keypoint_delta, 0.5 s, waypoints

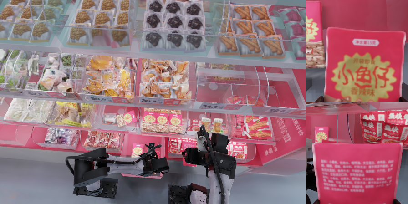R 197 767 233, -31 86 40, 94 34 1, 68. L 13 963 244, 10 91 39, 99 -6 -11, 70. Camera 1065, 2 82 57, 100 -2 0

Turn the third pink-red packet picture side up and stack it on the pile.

R500500500504502500496499500 L498543507497508478506508482
